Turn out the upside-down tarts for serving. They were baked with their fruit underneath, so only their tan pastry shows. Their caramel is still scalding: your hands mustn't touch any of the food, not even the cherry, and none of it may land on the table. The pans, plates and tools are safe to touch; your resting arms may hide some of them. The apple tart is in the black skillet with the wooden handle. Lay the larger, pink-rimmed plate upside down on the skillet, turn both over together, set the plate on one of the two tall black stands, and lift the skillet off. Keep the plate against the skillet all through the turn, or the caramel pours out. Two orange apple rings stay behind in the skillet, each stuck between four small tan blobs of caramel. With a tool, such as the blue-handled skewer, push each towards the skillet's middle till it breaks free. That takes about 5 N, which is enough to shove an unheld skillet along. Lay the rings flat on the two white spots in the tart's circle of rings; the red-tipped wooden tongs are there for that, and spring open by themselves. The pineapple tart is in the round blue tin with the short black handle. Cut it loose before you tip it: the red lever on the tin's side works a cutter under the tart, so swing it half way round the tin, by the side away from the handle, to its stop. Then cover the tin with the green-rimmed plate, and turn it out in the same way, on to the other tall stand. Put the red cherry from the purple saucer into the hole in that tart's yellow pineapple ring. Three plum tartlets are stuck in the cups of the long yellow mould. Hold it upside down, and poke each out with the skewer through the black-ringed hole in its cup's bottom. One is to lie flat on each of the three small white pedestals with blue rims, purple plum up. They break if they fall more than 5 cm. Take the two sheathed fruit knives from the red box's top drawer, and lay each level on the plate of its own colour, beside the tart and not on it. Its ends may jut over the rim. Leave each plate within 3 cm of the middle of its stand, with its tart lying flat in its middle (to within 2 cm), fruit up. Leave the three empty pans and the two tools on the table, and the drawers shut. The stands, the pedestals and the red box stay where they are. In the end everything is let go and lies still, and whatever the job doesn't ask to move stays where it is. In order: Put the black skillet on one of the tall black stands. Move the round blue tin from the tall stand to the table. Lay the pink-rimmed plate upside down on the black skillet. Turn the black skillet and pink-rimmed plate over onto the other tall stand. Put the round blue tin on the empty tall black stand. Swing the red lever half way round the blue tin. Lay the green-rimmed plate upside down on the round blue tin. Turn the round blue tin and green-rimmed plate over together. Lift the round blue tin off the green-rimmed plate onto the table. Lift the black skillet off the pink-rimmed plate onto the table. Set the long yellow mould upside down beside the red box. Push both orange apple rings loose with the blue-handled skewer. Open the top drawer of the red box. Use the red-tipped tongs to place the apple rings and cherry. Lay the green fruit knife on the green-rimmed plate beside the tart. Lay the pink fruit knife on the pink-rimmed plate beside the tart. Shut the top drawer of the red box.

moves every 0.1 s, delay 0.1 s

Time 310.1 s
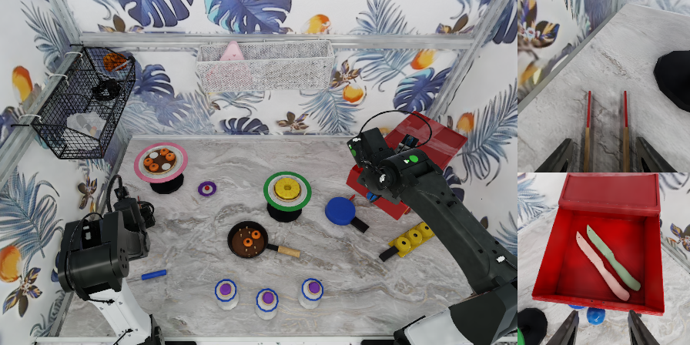C551 R583653364542573554578501437046 L402713381462554575589499546060

R515480519492471501491 L502513497496501500500
R517481521494470501494 L502513498496501500500
R513490522494467501491 L502513497496501500500
R510495524494466502493 L502513498496501500500
R509505526495466502491 L502514497496501500500
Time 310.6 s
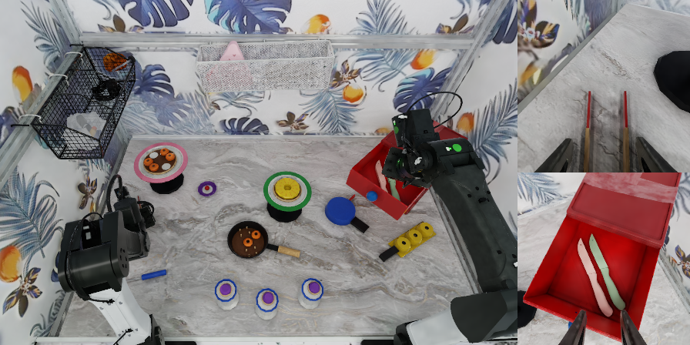C551 R594648369525580555592497462030 L402713381462554575589499546060

R509515529495465502494 L502513498496502500500
R504528526493469503500 L502513498496502500500
R500534523492474503500 L502513498496501500500
R496535519493479503500 L502513497496501500500
R495530516494484503500 L502513497496501500500
